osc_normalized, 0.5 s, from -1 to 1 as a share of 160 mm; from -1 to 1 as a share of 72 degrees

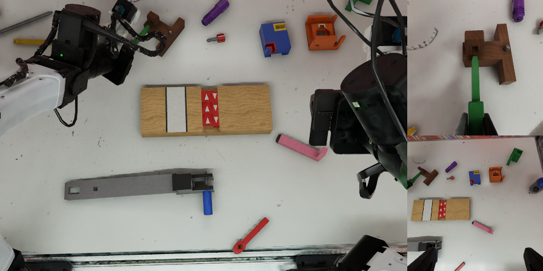R 207 -215 340, 64 0 -77, 0 -100 0, 92. L 443 111 48, 57 -41 -71, -59 -81 -1, 13. Camera 0 0 854, 31 -5 -95, -3 -100 4

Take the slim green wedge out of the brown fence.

[0.000, 0.000, 0.000, 0.000, 0.000, 0.000, -1.00, -0.038, 0.053, 0.067, 0.008, 0.008, -0.016, 1.00]
